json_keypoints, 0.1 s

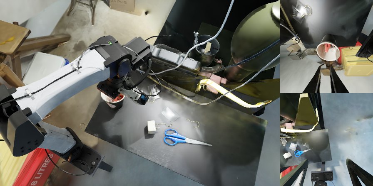R 273 -313 309, 48 -3 -88, -3 -100 1, 92. L 242 215 165, 8 23 -97, -100 5 -7, 22. Camera 25 -6 814, 34 19 -92, 48 -88 -1
{"right": {"points": [215.1, -310.0, 414.3, 274.2, -257.0, 308.3, 270.8, -369.1, 309.7]}, "left": {"points": [232.3, 187.4, 281.0, 221.0, 216.2, 163.2, 263.1, 213.9, 166.1]}}

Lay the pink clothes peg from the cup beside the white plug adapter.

{"left": {"points": [233.0, 177.7, 262.3, 222.4, 216.7, 147.5, 262.2, 208.0, 148.1]}}
